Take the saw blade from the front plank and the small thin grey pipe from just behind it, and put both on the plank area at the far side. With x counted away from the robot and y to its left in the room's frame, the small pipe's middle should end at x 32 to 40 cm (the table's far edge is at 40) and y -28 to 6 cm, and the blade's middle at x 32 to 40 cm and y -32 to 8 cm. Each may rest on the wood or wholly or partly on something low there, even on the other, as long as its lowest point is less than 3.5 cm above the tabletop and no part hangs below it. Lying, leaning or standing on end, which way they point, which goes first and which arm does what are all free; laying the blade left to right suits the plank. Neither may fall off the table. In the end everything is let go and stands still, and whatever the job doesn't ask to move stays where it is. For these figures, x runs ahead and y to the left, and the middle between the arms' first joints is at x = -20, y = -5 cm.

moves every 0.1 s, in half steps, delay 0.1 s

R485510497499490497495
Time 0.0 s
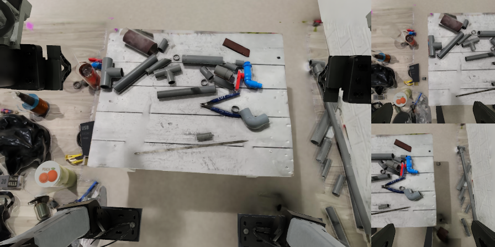C573 R567604302501589546600501497092 L432605310504588548600499493092

R467522495496482495495
R446532491495468492491
R434532488500460488493
R450518489502468489500
R450520489502468489494
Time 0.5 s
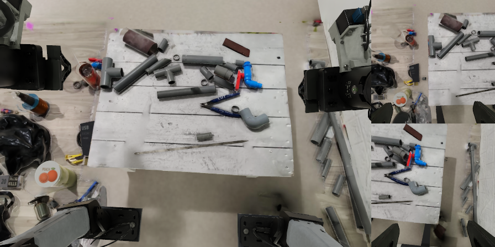C573 R557613301495592540599499515082 L432605310504588548600499493092

R444526490500464488494
R454522490501470491500
R452522490502468489494
R444526490502464489494
R452520490501468491500
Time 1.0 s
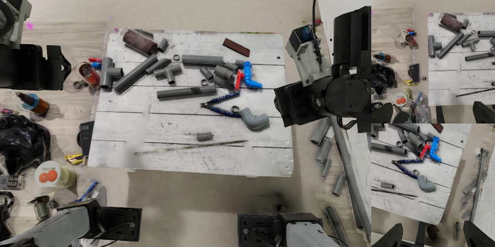C573 R546620299492593536593494537071 L432605310504588548600499493092

R453522491501468491494
R445528493502464489494
R453524491501470491500
R451526492499468490494
R444530495499464490494
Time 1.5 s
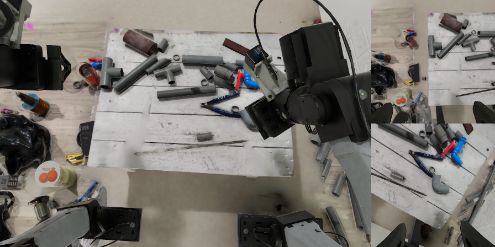C573 R535626297489594531582491556063 L432605310504588548600499493092

R453528496498470492500
R451536495495468490494
R444538495497464491494
R453532496495468492500
R452536493497466491494
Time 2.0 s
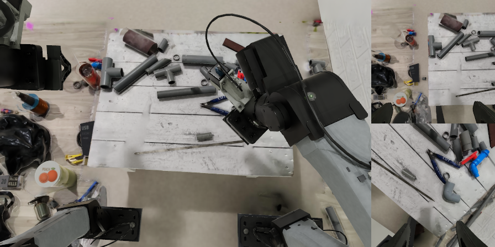C573 R524634295488596525566489574056 L432605310504588548600499493092

R441538493497462491494
R449532494495468492500
R449536494495466492494
R442538494497462491494
R449534494495468492500
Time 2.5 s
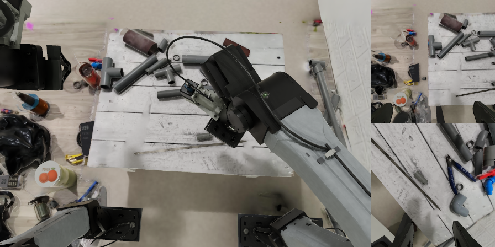C573 R513641294489597519547488587045 L432605310504588548600499493092

R449538491495466492495
R442540494495462492495
R451534492497466493500
R452542493495466492500
R446544496497462493500
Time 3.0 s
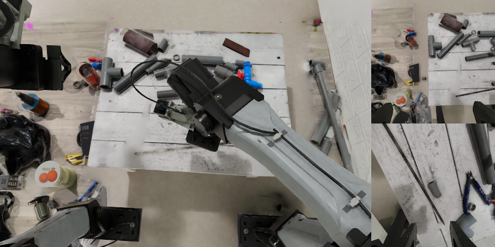C573 R503650292491599512527490596041 L432605310504588548600499493092

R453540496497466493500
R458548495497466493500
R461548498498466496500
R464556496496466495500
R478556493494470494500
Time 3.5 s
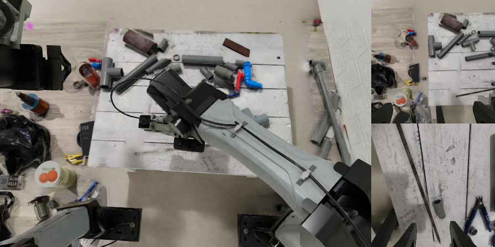C573 R495661291494599508506492600041 L432605310504588548600499493092

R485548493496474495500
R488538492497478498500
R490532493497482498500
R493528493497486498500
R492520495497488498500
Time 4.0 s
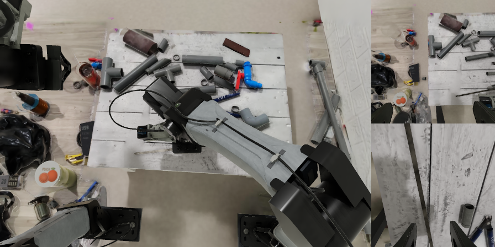C573 R494669291496600506495494600041 L432605310504588548600499493092

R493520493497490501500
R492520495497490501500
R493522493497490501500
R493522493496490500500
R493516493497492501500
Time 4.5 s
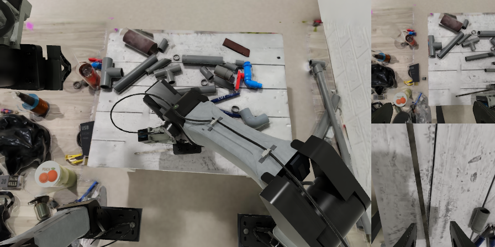C573 R494672291497600505491495599041 L432605310504588548600499493092

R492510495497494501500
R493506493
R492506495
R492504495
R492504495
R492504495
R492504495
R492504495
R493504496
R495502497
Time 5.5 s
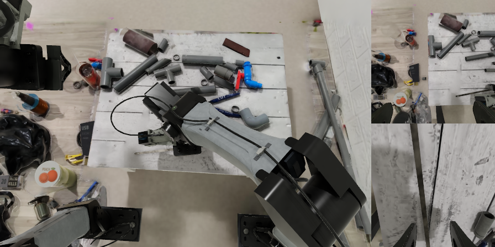C573 R494673290498600504489496599041 L432605310504588548600499493092

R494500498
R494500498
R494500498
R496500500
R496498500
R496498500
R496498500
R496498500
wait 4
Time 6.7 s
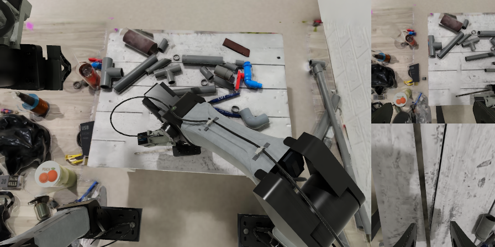C573 R493673290497600503489496599041 L432605310504588548600499493092

hold
R501504498498498499500
R502510497497498498500
R504514493493496496500
R503510495495496497500
R503510495495496497500
R504510493495496497500
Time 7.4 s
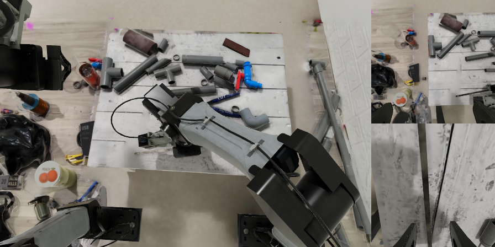C573 R493676289498600501487499599041 L432605310504588548600499493092

R505512492493496496500
R505514492493496496500
R506514494494498494500
R506514494496498495500
R506514494496500495500
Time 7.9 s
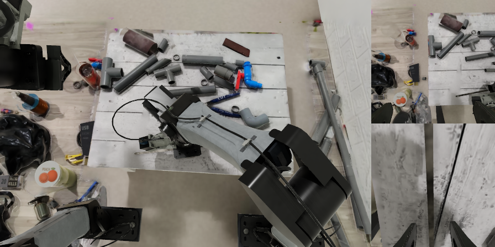C573 R494679288501600497485503599041 L432605310504588548600499493092

R506514494496500495500
R509514494494500494500
R509516494494500494500
R500500500500500500500
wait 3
R501504498498500499460
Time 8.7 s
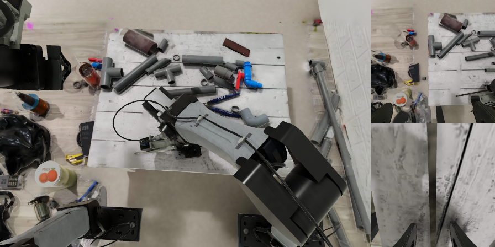C573 R494680287502600496485504599041 L432605310504588548600499493092

R501508498498500499460
R501508498498500499484
R501508498500500500495
R501508498500500500495
R503508499498500499495
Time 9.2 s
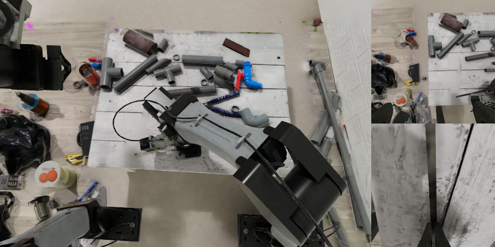C573 R494680287502600496485504599006 L432605310504588548600499493092

R501508498
R501508498
R501508498
R501508498
R502480501501500498495
R502452504
R501408517506502502495
R492370535515504507495
R492352568524506511495
R501354591530506512495
R518392605531508508495
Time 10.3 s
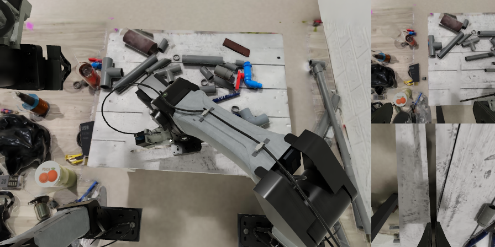C573 R494661291502600495487505599006 L432605310504588548600499493092

R530424605528508504495
R532442602526506500495
R525458571520504499495
R527476572518504495495
R532486580518506495495
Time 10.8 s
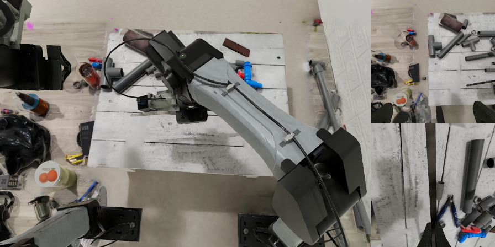C573 R497652306499600508491492599006 L432605310504588548600499493092

R539486599519508496495
R531484577517506496495
R528484578519504496495
R527482587521504497495
R535482601521508497495
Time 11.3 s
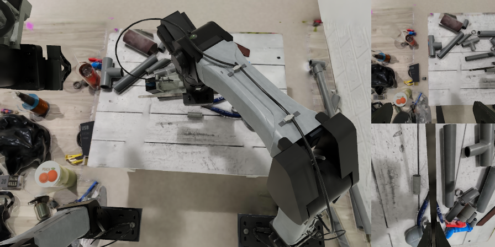C573 R501652319499599515494485599006 L432605310504588548600499493092

R533484578517508496495
R533486578517506496495
R531484584519506496495
R535482601521508497495
R535484575517506496495
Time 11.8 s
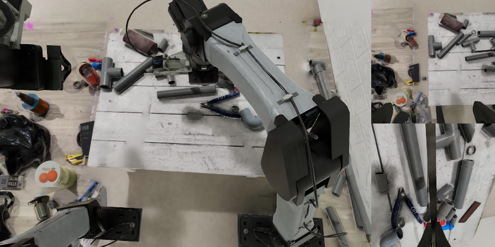C573 R505652334500597523498477597006 L432605310504588548600499493092

R534486577517506496495
R531486584518506495495
R535488601519508496495
R533490574515508495495
R535492575515506495495
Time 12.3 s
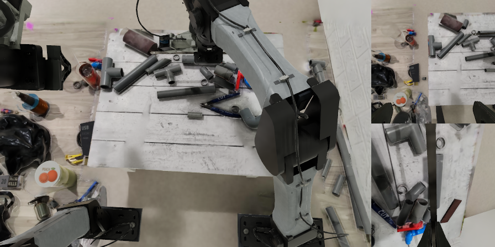C573 R509654348500596529501471596006 L432605310504588548600499493092

R531492584517506496495
R534496598517506496495
R534498572512506496495
R532508568510506495495
R528514571510504495495
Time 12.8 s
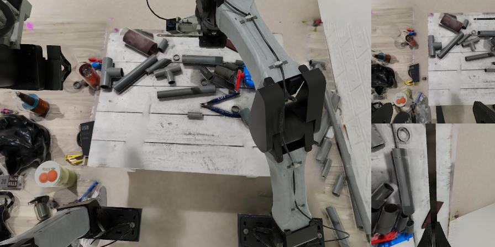C573 R512656362501594535502465594006 L432605310504588548600499493092

R530524583510506495495
R531520558506506494495
R532534547506506494495
R527540539506504494495
R525546542508504495495
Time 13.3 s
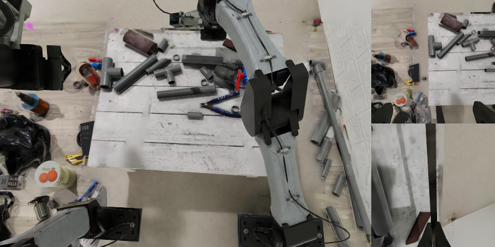C573 R513664373501593538503462592006 L432605310504588548600499493092

R528544535503504495495
R529538526502506497495
R525526523505506496495
R522518521505506496495
R521524511500504496495
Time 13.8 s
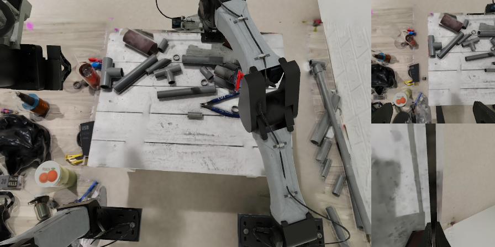C573 R513672377501592539503461592006 L432605310504588548600499493092

R523530508498504496495
R522522510500504496495
R523520508500506496495
R523522508499506497495
R526528505498506496495
